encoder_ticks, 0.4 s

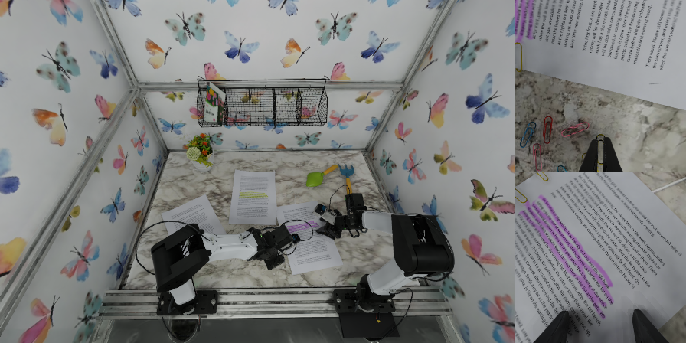R joints -1 93 36 -14 -33 -58, 283 -215 15, 27 55 -79, 89 -45 -1, 59. L joints -65 96 52 -24 0 2, 150 -9 33, 16 -31 -94, -92 -39 -2, 7. Camera -123 67 890, 63 -1 -78, -1 -100 0
2039,3111,2456,1884,1670,1386,59,1304,3146,2635,1770,2050,2071,7

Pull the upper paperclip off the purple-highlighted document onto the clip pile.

2044,3142,2448,1903,1703,1381,59,1304,3156,2623,1772,2063,2072,25
